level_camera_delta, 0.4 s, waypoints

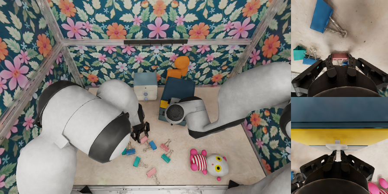R 164 774 496, 15 86 49, 96 0 -29, 14. L -23 869 401, 23 93 -29, 78 0 62, 48. Camera 889, -1 76 65, 100 1 0

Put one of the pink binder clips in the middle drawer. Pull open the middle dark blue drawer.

R488500461491500503486 L474484531499500500460
